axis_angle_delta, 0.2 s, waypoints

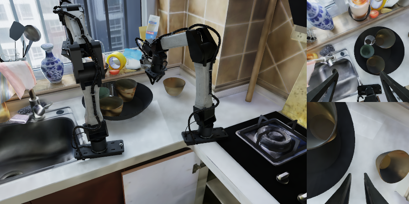R 351 -71 316, 33 4 -94, 53 -84 14, 28. L 280 271 503, 47 -1 -88, -12 -99 -5, 93. Camera -756 150 898, 83 -16 -53, -19 -98 0

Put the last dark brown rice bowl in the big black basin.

right position: 2.1 -5.7 -1.0; rotation: -0.91 -0.35 0.22 10.6; gripper: 2.9
left gripper: 9.4
